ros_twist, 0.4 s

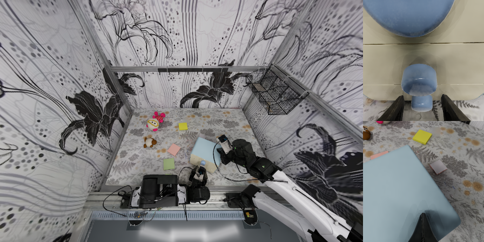R 228 -163 181, 62 40 -68, 54 -84 0, 0. L 162 -67 37, 86 -40 -31, -43 -90 -2, 53. Camera -55 59 799, 64 0 -77, -1 -100 0

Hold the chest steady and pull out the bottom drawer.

right_twist: {linear: {x: 0.000, y: 0.001, z: 0.001}, angular: {x: 0.01, y: 0.00, z: 0.00}}
right_gripper: {position: 0.000}
left_twist: {linear: {x: 0.002, y: 0.000, z: -0.001}, angular: {x: 0.00, y: 0.00, z: 0.00}}
left_gripper: {position: 0.052}
